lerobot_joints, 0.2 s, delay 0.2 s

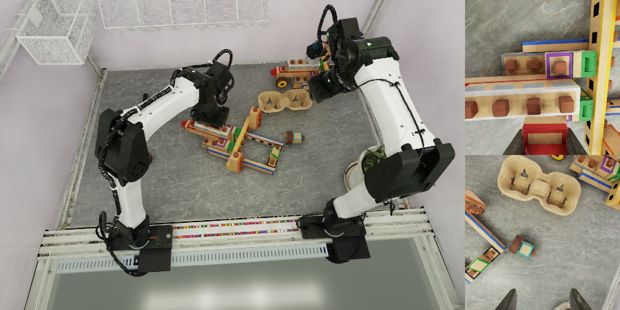R joints 7 86 95 -75 1 -15, 335 -264 265, 41 4 -91, 36 -93 11, 45. L joints -37 111 97 -64 0 -11, 333 48 135, 16 -12 -98, -45 -89 4, 31. Camera -163 7 844, 47 -1 -88, -6 -100 -2
{"right_j1.pos": 7.4, "right_j2.pos": 86.2, "right_j3.pos": 95.3, "right_j4.pos": -74.5, "right_j5.pos": 1.1, "right_j6.pos": -15.1, "right_grip.pos": 49, "left_j1.pos": -37.1, "left_j2.pos": 110.8, "left_j3.pos": 97.3, "left_j4.pos": -63.9, "left_j5.pos": -0.1, "left_j6.pos": -11.2, "left_grip.pos": 34}

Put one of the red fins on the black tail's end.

{"right_j1.pos": 7.4, "right_j2.pos": 86.2, "right_j3.pos": 95.3, "right_j4.pos": -74.5, "right_j5.pos": 1.1, "right_j6.pos": -15.1, "right_grip.pos": 50, "left_j1.pos": -44.8, "left_j2.pos": 116.4, "left_j3.pos": 106.0, "left_j4.pos": -67.9, "left_j5.pos": -4.1, "left_j6.pos": -20.3, "left_grip.pos": 0}
